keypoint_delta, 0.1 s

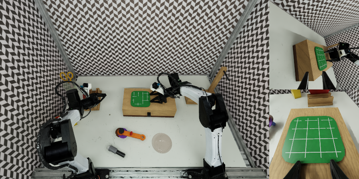R 100 768 556, -86 51 3, 4 -1 100, 51. L -202 703 523, 73 27 63, 50 -84 -21, 25. Camera 879, -1 77 63, 100 2 0

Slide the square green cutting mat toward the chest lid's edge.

R461511503501503508503504498 L514522506518453474537470475
